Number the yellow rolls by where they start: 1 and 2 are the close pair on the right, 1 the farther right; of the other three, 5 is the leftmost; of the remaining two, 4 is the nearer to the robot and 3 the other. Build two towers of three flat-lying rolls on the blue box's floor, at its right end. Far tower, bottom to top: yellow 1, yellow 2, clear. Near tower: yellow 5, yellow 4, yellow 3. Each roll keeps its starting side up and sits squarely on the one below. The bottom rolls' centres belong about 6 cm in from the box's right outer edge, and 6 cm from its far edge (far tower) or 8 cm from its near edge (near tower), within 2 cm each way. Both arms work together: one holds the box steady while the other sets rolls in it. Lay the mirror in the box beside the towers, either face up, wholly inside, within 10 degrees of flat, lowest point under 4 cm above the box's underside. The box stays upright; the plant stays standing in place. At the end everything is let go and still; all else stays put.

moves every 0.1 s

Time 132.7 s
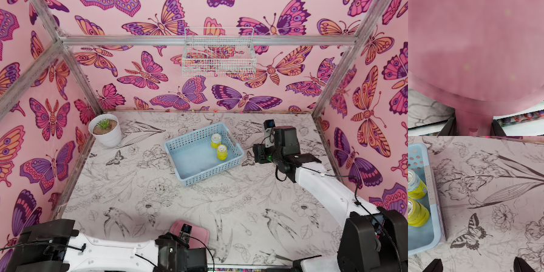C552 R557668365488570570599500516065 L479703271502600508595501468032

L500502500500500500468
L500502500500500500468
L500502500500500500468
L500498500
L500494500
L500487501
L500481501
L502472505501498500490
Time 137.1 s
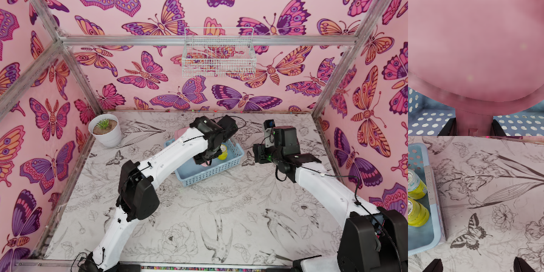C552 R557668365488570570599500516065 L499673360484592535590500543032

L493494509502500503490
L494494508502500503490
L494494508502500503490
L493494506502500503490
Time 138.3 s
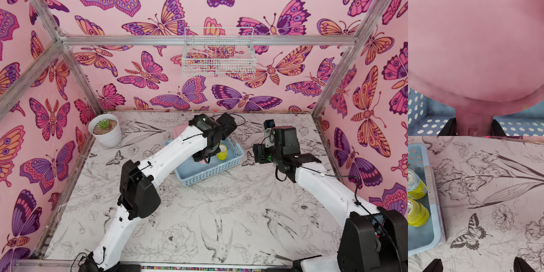C552 R557668365488570570599500516065 L497672362481591536590502543032

L499513499497499497490
L499517499495499497490
L500516499495499495490
L503520500492499491490
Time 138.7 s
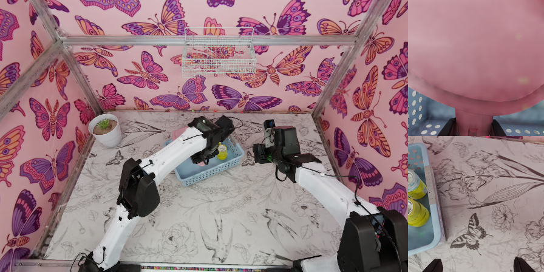C552 R557668365488570570599500516065 L496678362480592533590504544032

L503530497488499490490
L505533497485499488490
L506538497483499488490
L508541495483500489490
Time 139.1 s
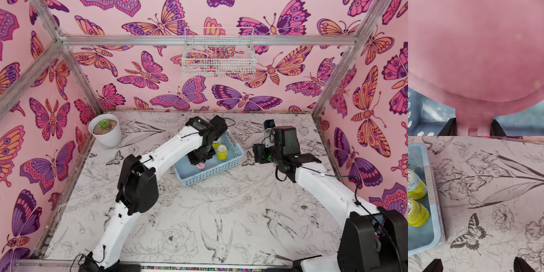C552 R557668365488570570599500516065 L494686363487597521589502545032

L509539493484501490490
L509533492486501490490
L508529491487501492490
L507530489488501494490
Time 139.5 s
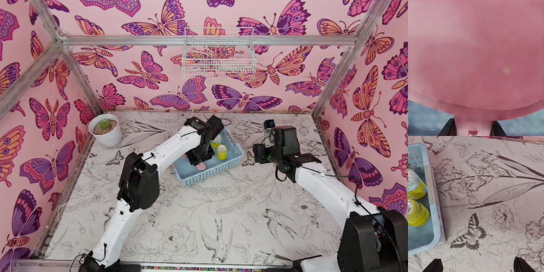C552 R557668365488570570599500516065 L495691364492598516589500546032

L506531488490501496490
L506530487490501497490
L505530487490502497490
L505529485490502497490
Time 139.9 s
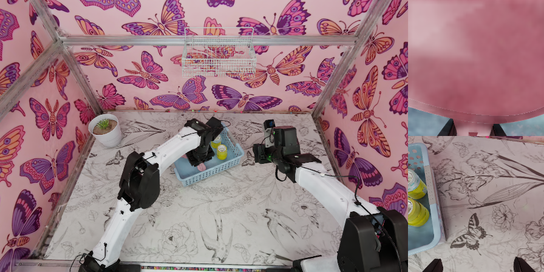C552 R557668365488570570599500516065 L495694365493598516589499546032

L505531485490502497490
L505530484489502498490
L505526482489502498490
L504524482489502498490
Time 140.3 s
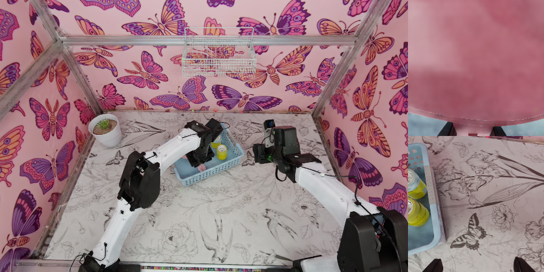C552 R557668365488570570599500516065 L495696366494598517588498547032

L504523481489502498490
L504522481488502498490
L503521481488502498490
L503520481488502498490
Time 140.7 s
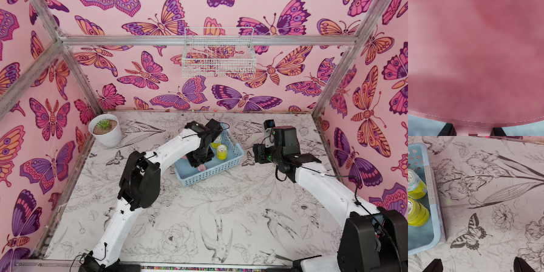C552 R557668365488570570599500516065 L496698366494599516589498546032

L504519481489502498490
L502514485491501499490
L499513487493500501490
L499512489495500502490
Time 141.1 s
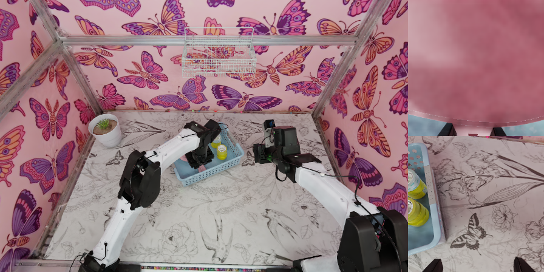C552 R557668365488570570599500516065 L496699364498599511589497546032

L499511489496500503490
L498511490496500503490
L498511490496500503490
L498511490496500503490
L498511490496500503490
L498511490496500503490
L498511490496500503490
L498511490496500503490
L498511491496500503490
L498511491496500503490
L498511491496500503490
L498511490494500502490
L498511489492500501490
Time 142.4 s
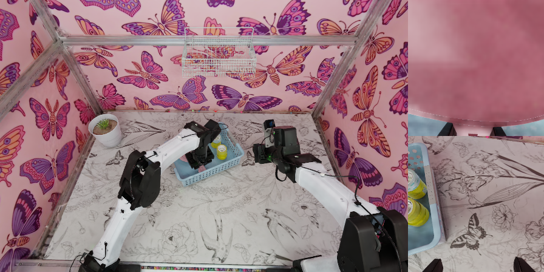C552 R557668365488570570599500516065 L496699364499600509589497546032

L498510488490501500490
L498510488490501500490
L497509488489501499490
L497508488489501499490
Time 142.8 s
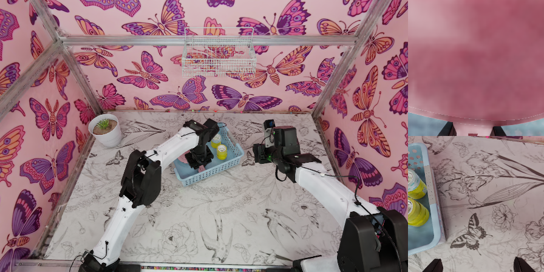C552 R557668365488570570599500516065 L497700363502600502589497546032

L496507490490501499490
L496505491491501500490
L495504492491501500490
L495503494492501500490
